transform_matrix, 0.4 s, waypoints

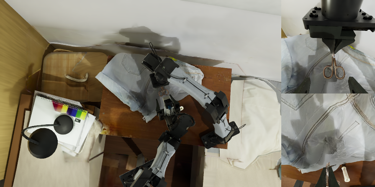R 372 -56 130, -2 0 -100, -16 -99 0, 5. L 288 -32 146, 92 -15 -35, -14 -99 5, 66. Camera 208 132 1248, 14 -7 -99, -43 -90 0
right matrix: 0.988 -0.156 -0.022 0.372 -0.156 -0.988 0.003 -0.056 -0.022 0.001 -1.000 0.130; gripper: 0.005
left matrix: 0.357 -0.144 0.923 0.288 -0.008 -0.989 -0.151 -0.032 0.934 0.046 -0.354 0.146; gripper: 0.066

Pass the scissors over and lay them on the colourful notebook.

right matrix: 0.991 -0.134 0.009 0.376 -0.134 -0.991 0.007 -0.043 0.008 -0.008 -1.000 0.139; gripper: 0.001
left matrix: 0.344 -0.135 0.929 0.286 -0.033 -0.991 -0.131 -0.033 0.938 0.015 -0.345 0.139
